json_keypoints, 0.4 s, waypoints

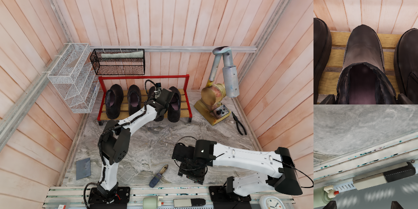R 47 -79 131, -16 7 -98, -37 -93 0, 60. L 481 56 194, 83 8 -55, 10 -100 0, 68. Camera -120 78 871, 64 -2 -77, -1 -100 1
{"right": {"points": [67.1, -87.6, 249.0, 62.3, -42.5, 131.0, 32.5, -116.5, 130.9]}, "left": {"points": [381.2, 46.3, 259.9, 485.1, 11.9, 193.7, 476.4, 99.9, 193.3]}}

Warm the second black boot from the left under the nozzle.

{"right": {"points": [66.9, -87.7, 249.1, 62.2, -42.7, 131.0, 32.3, -116.7, 131.0]}, "left": {"points": [363.3, 47.0, 288.4, 462.7, 32.3, 218.6, 458.4, 79.9, 218.8]}}
